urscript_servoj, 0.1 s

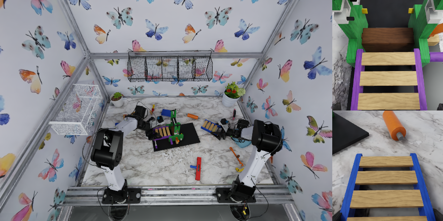R joints -19 122 55 8 -62 -55, 414 -285 12, 52 76 -39, 83 -56 -1, 83. L joints -13 104 67 -31 41 56, 356 114 89, 13 -70 -70, -98 -20 2, 94. Camera -117 68 881, 63 0 -78, -1 -100 0
servoj([-0.3315, 2.1274, 0.9572, 0.1396, -1.0882, -0.9674]) # right
rq_move(32) # right
servoj([-0.2285, 1.8148, 1.1760, -0.5441, 0.7173, 0.9849]) # left
rq_move(3) # left

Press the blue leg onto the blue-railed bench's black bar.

servoj([-0.3345, 2.0960, 0.9598, 0.1035, -1.0896, -0.9724]) # right
rq_move(143) # right
rq_move(0) # left
